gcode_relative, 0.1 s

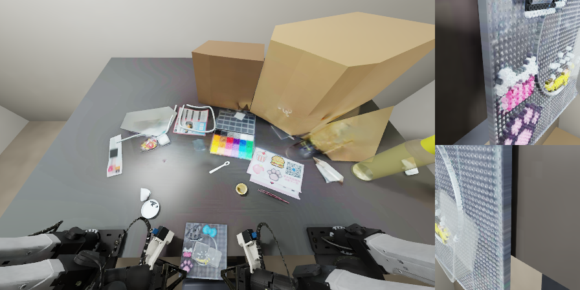R -78 -37 5, 5 72 -69, -2 -69 -72, 46. L -72 112 15, -3 -76 -65, -4 -65 76, 48. Camera 51 3 541, 50 -1 -87, -1 -100 1

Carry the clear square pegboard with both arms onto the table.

T1 G91 G1 X0.7 Y1.1 Z-1.1 A-0.2 B-0.1 C0.0 S44.5
T2 G91 G1 X1.6 Y0.2 Z-2.4 A0.5 B-0.1 C0.1 S47.2
